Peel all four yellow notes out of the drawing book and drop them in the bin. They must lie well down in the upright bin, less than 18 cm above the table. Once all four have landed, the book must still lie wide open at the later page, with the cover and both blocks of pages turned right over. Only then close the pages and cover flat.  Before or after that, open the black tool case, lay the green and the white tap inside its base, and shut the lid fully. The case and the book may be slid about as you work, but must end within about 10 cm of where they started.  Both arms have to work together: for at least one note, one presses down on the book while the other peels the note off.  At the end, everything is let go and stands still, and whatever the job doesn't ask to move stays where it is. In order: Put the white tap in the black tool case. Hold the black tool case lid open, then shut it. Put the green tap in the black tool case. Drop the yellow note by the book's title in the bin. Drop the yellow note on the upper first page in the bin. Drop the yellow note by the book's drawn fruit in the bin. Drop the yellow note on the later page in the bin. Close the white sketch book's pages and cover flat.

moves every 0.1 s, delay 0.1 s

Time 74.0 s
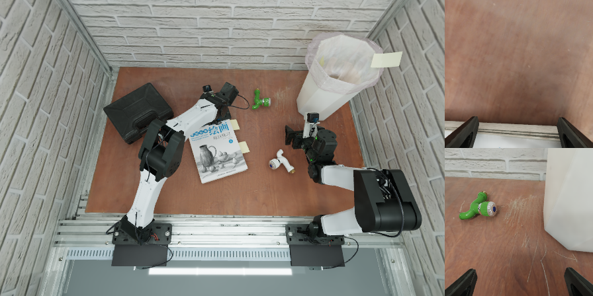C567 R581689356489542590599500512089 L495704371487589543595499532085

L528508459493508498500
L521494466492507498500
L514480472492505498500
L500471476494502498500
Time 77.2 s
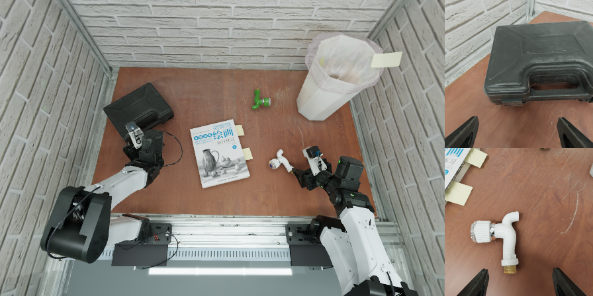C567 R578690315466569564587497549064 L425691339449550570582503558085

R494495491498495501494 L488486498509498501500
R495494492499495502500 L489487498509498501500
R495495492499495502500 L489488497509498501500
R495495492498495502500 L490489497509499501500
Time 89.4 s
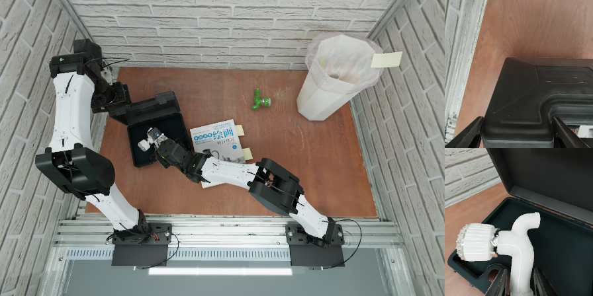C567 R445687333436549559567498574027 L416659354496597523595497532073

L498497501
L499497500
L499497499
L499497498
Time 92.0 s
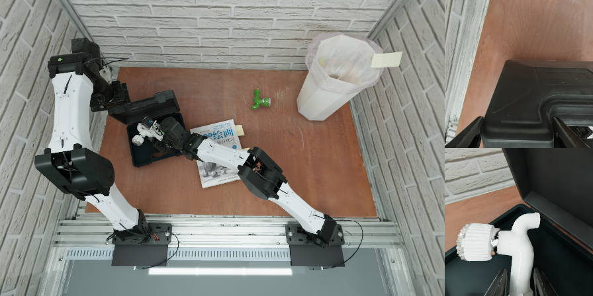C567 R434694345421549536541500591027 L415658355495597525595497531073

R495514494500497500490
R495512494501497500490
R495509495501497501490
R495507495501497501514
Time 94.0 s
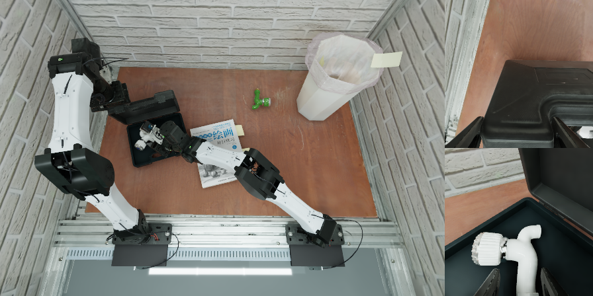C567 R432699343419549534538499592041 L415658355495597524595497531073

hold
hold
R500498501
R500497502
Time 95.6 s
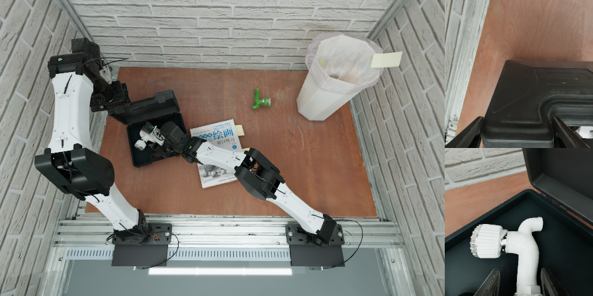C567 R435700341422553532538500592041 L415658355495597524595497531073

R533446502502507504500
R538456511501512504500
R541468519501516504500
R544477523500519503505
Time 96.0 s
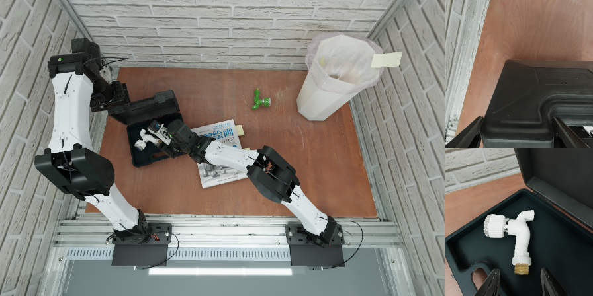C567 R444692340424554535542500591041 L415658355495597524595497531073

R545480523500520503505
R544477523500520503500
R543472523501520504500
R543470523501521505500
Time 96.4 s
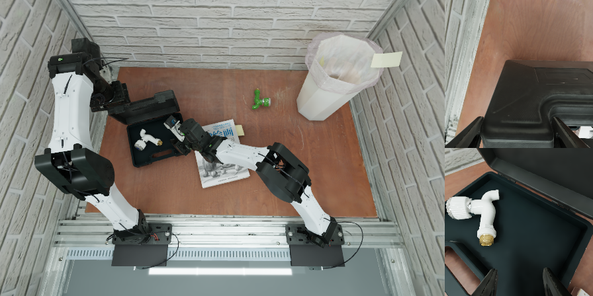C567 R460695347434559547559501581045 L415658355495597524595497531073

R544471523501521504500
R545474522501521504500
R546477522501521503500
R547480521500522502506
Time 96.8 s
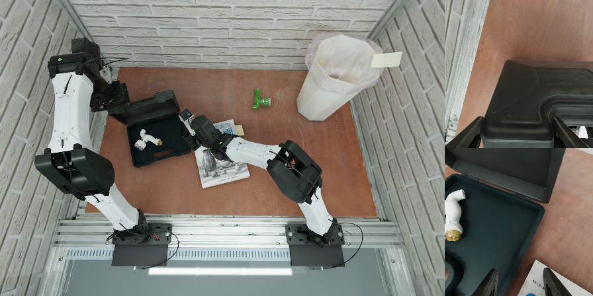C567 R471693352443560556571502571045 L415658355495597524595497531073

R547480521500522502506
R549481519500522502505
R551484517499522501500
R552486517499522500500
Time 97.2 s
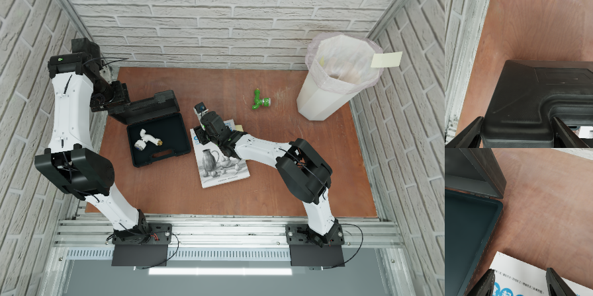C567 R484692358454561564583503556052 L415658355495597524595497531073

R552486516498522499500
R552488515498522499500
R553488514498522499500
R554489514498522499500
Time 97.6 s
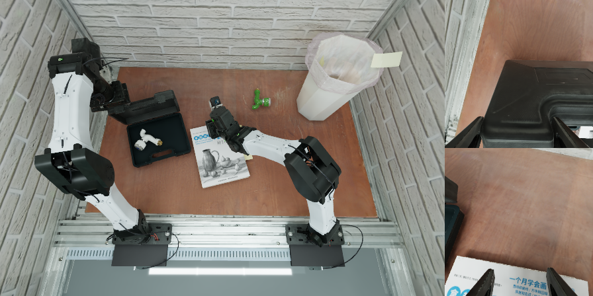C567 R500692365470564571593503537052 L415658355495597524595497531073

R554489513498522498500
R554489513498522498506
R553489512498521498506
R553488512499521499505
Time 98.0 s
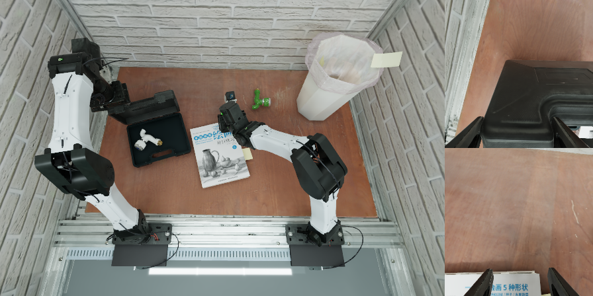C567 R514694371486568572598501518058 L415658355495597524595497531073

R552485513499521499500
R549483512500520499500
R542481511501518499500
R535480510502515499500
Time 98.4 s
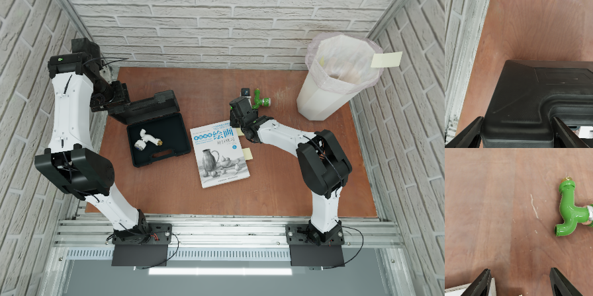C567 R528696375500571570600499500059 L415658355495597524595497531073

R524480506502511499500
R521482505502509499500
R519483504502509499500
R520484504502509499500
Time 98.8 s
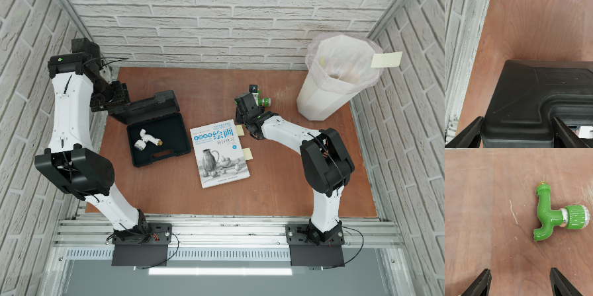C567 R534695377506572569600499493059 L415658355495597524595497531073

R519485504502509499500
R518486504502508499500
R517487503502507499500
R517488503502507499500
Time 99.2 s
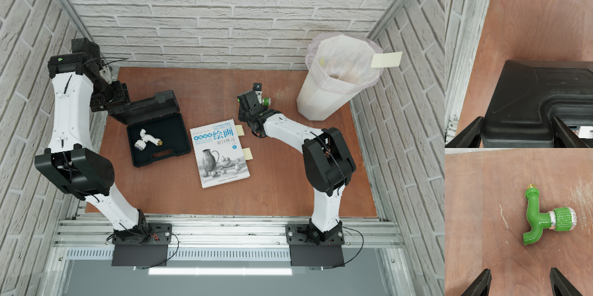C567 R537694378509572569599499489059 L415658355495597524595497531073

R517488503502507499500
R514488503502506499500
R511488502502505499500
R508488501502504499500
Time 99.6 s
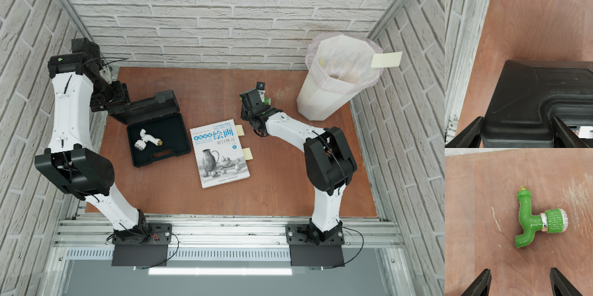C567 R539694379511572568599499486059 L415658355495597524595497531073

R507489500502504499500
R507489500502504499500
R507489500502504499500
R506489500502503499500
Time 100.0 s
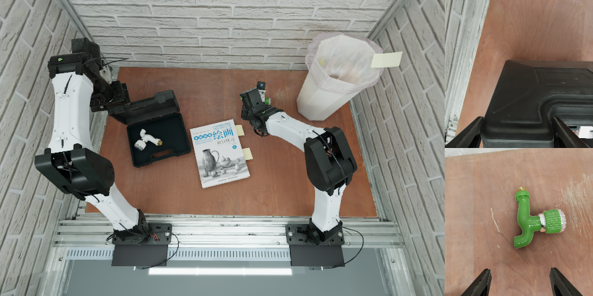C567 R540693379512572568599498485059 L415658355495597524595497531073

R505490500502502499500
R503490501
R501491501
R500493501
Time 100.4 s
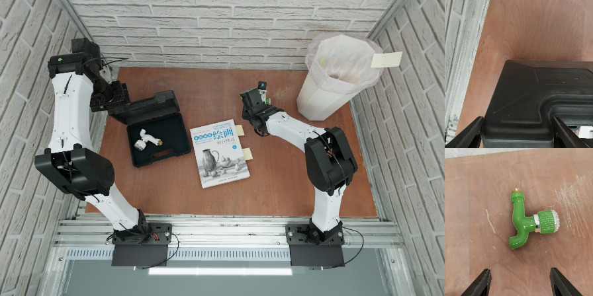C567 R541692379514571568598497483059 L415658355495597524595497531073

R500496501
hold
hold
hold
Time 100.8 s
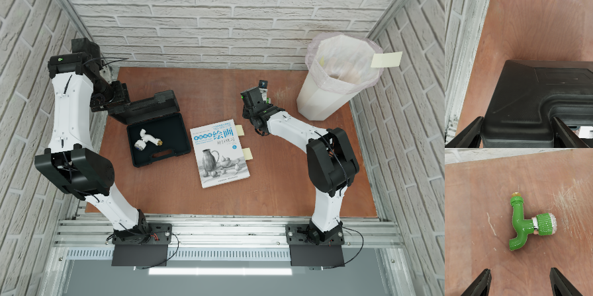C567 R542691379514571569598497482059 L415658355495597524595497531073

R499511508500501500500
R500522516
R501532521500502500496
R503546522
R503550517497501499500
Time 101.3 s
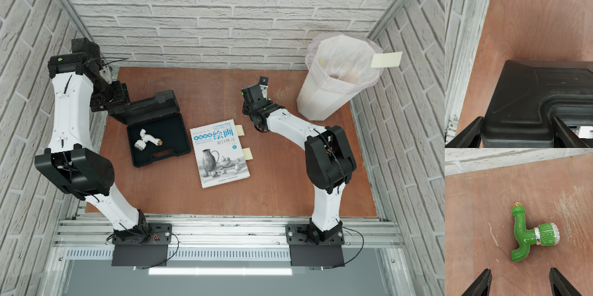C567 R542693385515569570598499480056 L415658355495597524595497531073

R501544515
R498535514
R497532514
R496527509
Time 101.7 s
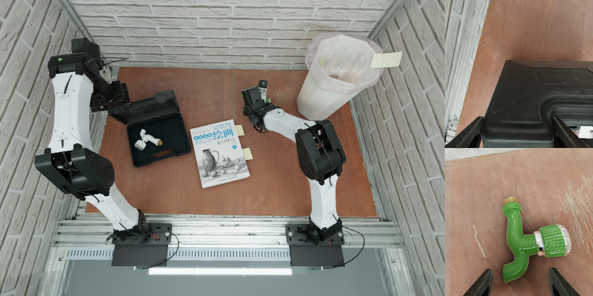C567 R544701389517570570597499478056 L415658355495597524595497531073

R496525504498497499500
R496522501497497499460
R496520500497497500460
R496521500497497500464
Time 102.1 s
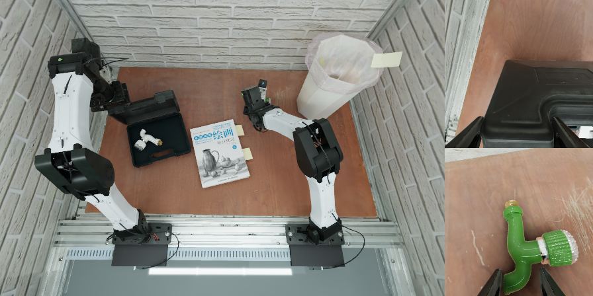C567 R544702390517569570597499478017 L415658355495597524595497531073

R496522499497497499484
R497520498497498499500
R499520495496498499500
R500520493495498499500
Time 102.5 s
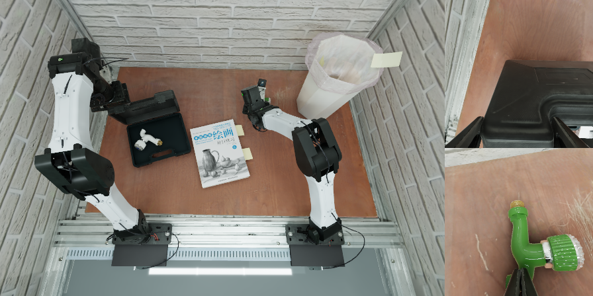C567 R543702392516567572598500479000 L415658355495597524595497531073

R500520493495499499500
R501507492494499498500
R502494491494499498500
R502481490494499498500
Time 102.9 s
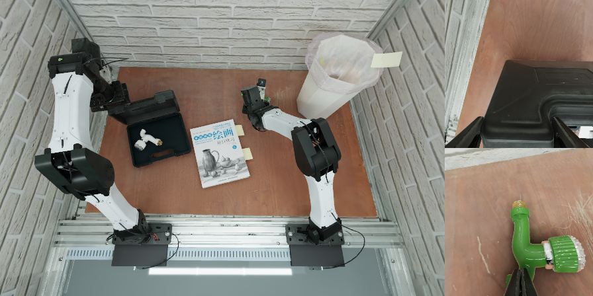C567 R543702392516567572598500479000 L415658355495597524595497531073

R502470491495499498500
R502470492496500499500
R502470495
R501469498
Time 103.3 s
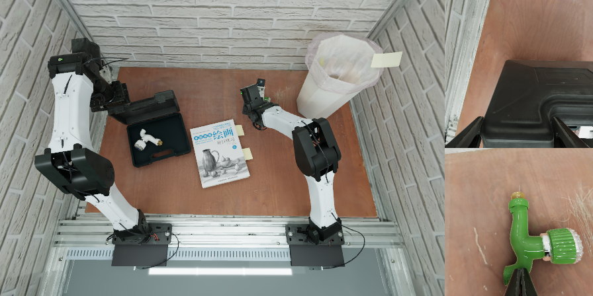C567 R543704389517574565598495481000 L415658355495597524595497531073

R499465503505501502500
R498462507508501503500
R498461508509501503500
R498462509509501503500
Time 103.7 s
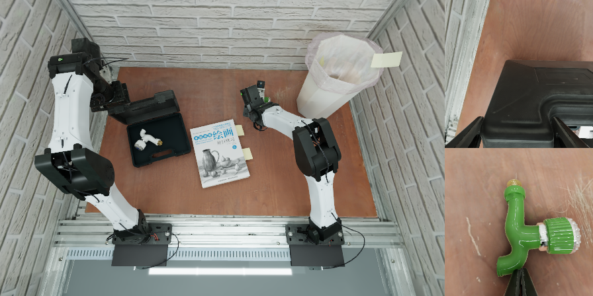C567 R543704388517575564598494481000 L415658355495597524595497531073

R498467508508501503500
R500479506505501502500
R501493503
R501503501
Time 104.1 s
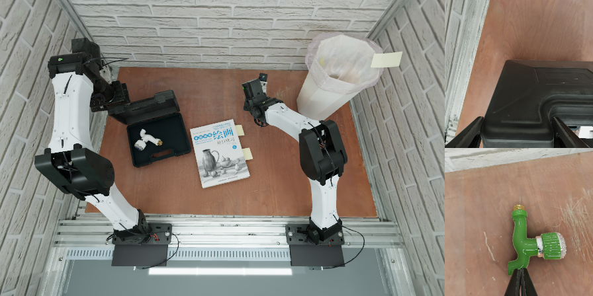C567 R543694390514571569598499481000 L415658355495597524595497531073

R501505500
R501505500
R501505500
R501505500
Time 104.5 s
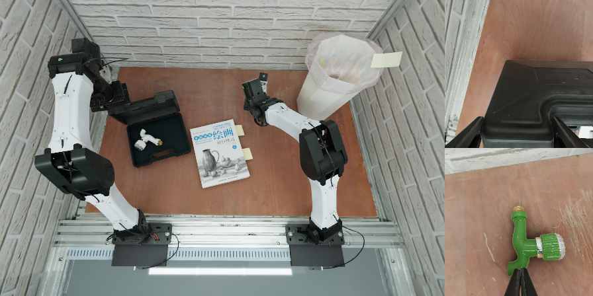C567 R543694390515571569598498480000 L415658355495597524595497531073

R500505500
R500505499
R500506499
R500506499
R501506499
R498503493499502499531
R495501487499503499531
R495500484499504499520
R496500484498503499500
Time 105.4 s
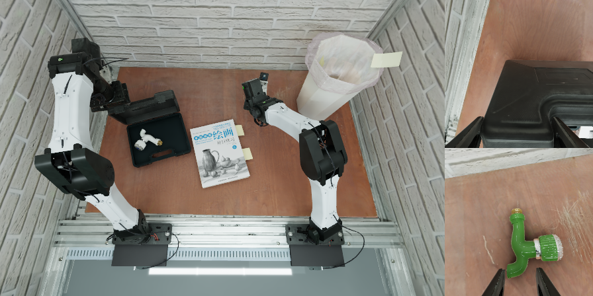C567 R543693390517570570598499478031 L415658355495597524595497531073

R496498484498502499532
R498495485498503499532
R499493485498503499516
R497492484499503500500
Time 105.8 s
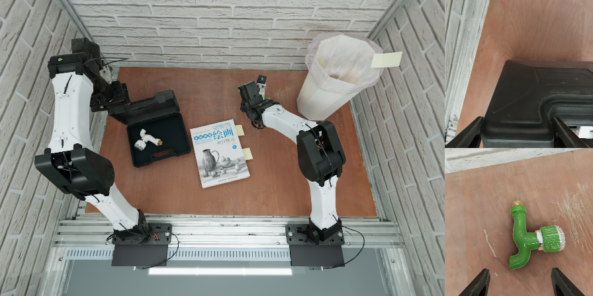C567 R541695387519570568597498475062 L415658355495597524595497531073

R497490484
R497488484499502500500
R499486487
R499484490
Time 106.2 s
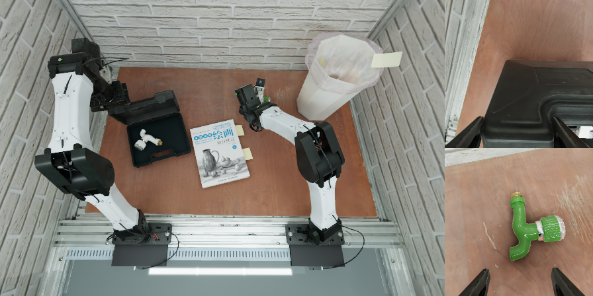C567 R540696384521571567596497473062 L415658355495597524595497531073

R500484493
R500485494
R499485494
R499484494
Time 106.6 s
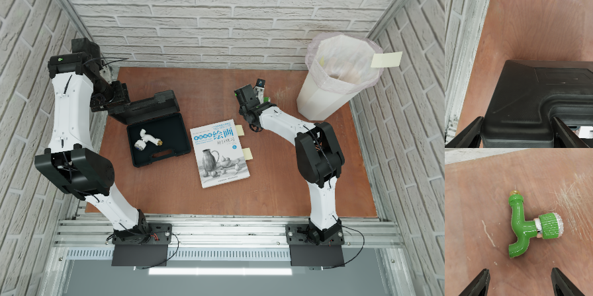C567 R540695384521571567596497473062 L415658355495597524595497531073

R499486495
R500492496
R501500497
R502506498
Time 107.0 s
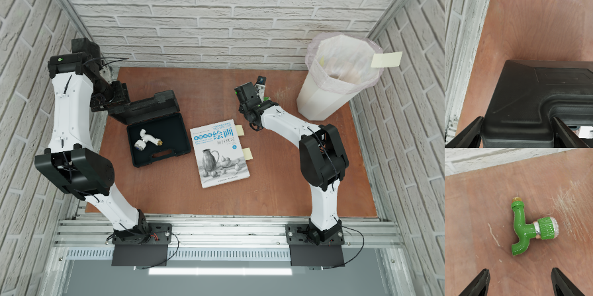C567 R540690383520570568596499473062 L415658355495597524595497531073

R501507498
R501505499
R500504500
R500504500
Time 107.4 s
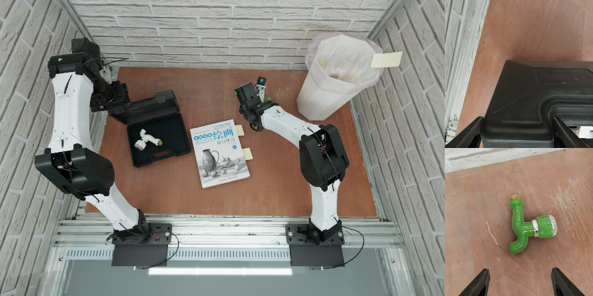C567 R540691382521571567596498473062 L415658355495597524595497531073

R500503501
R500503501
R500503501
R500503501
R501515508
R502527516
R503536521500499500493
R502538524500499500493
R502528525502499501495
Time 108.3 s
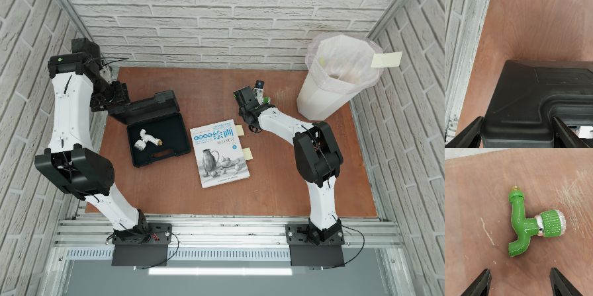C567 R541702384523572565596494473056 L415658355495597524595497531073

R500518526504498503500
R497509523504498503500
R496507520504498503500
R496503516503498503460
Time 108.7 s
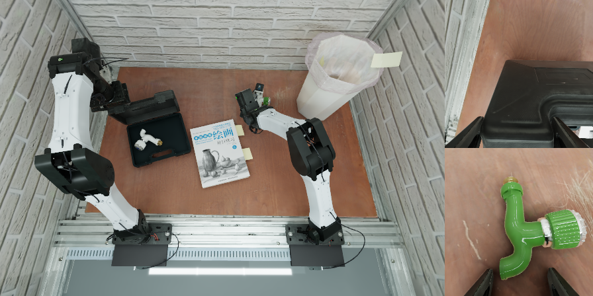C567 R542707388523571566596495472055 L415658355495597524595497531073

R497504511502498502460
R498503508501498502465
R498503508501498502478
R498502508501499502478
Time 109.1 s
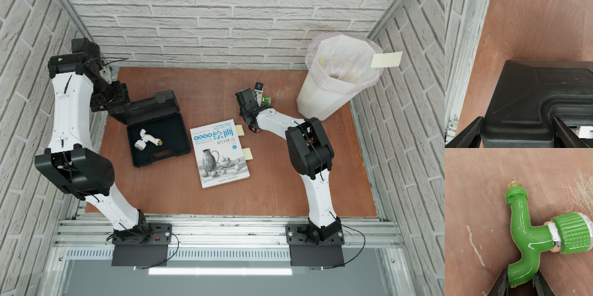C567 R542707390522571567596496473023 L415658355495597524595497531073

R498502507501499502478
R499496506
R499490504
R499478503
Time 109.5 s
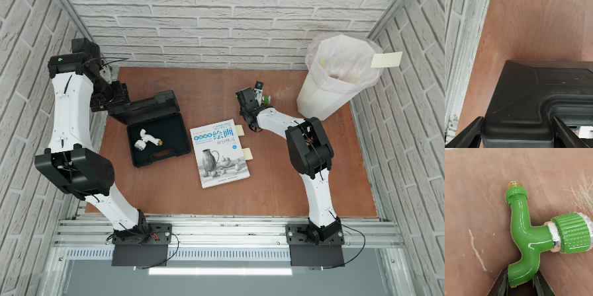C567 R542707391521571568596498473023 L415658355495597524595497531073

R499466502
R499461502
R500457501
R500461501
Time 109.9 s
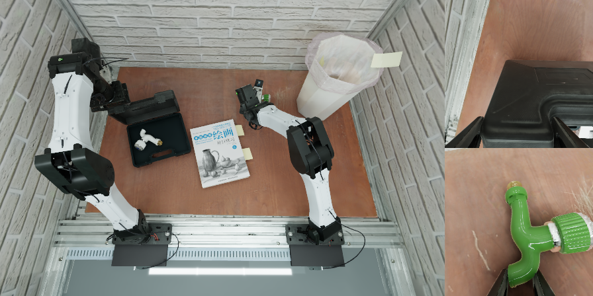C567 R541705391521573566596496474023 L415658355495597524595497531073

R501463501503500501490
R500464503504500501490
R499465504505500501490
R499464505506501502490
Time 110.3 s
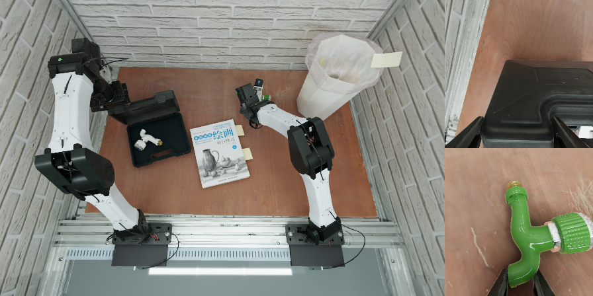C567 R541705391521574564597494475023 L415658355495597524595497531073

R499465505506501502490
R499467505506501502490
R499474504505501502490
R501488502
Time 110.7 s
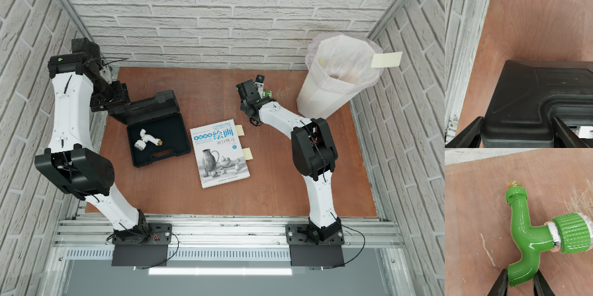C567 R541696392519571568597498474023 L415658355495597524595497531073

R502501499
R502508498
R502508498
R502508498
R502508498
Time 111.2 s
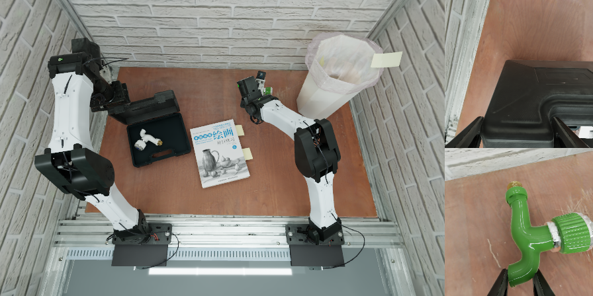C567 R541694392519570568597499474023 L415658355495597524595497531073

R501508499
R501508498
R501508499
R501508498
R501508498
R501517499
R500524499
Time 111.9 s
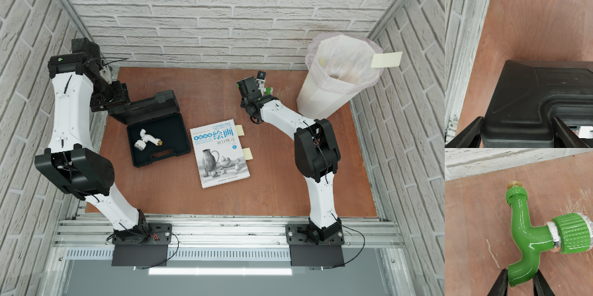C567 R541694392520570568596498474023 L415658355495597524595497531073

R500526500
R499523501
R498515503
R498510504503500501490
